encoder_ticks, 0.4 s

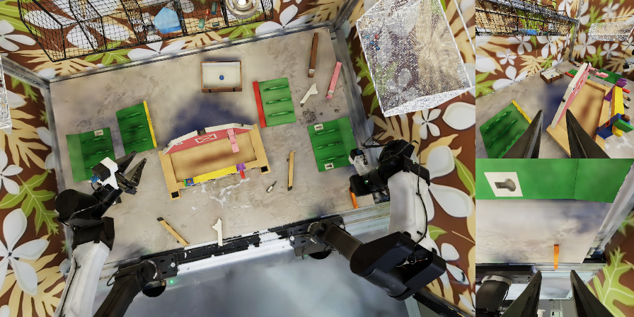R joints -45 87 53 -65 10 -44, 124 -465 66, -26 -1 -97, 1 -100 1, 40. L joints 4 77 33 28 50 9, 360 194 208, 66 -73 -17, -74 -67 7, 34. Camera 248 -70 867, 8 -2 -100, -21 -98 0
1536,3041,2647,1309,2165,1548,40,2091,2925,2423,2372,2618,2146,34

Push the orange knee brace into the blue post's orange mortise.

1519,3058,2598,1379,2166,1534,40,2091,2925,2423,2372,2618,2146,34
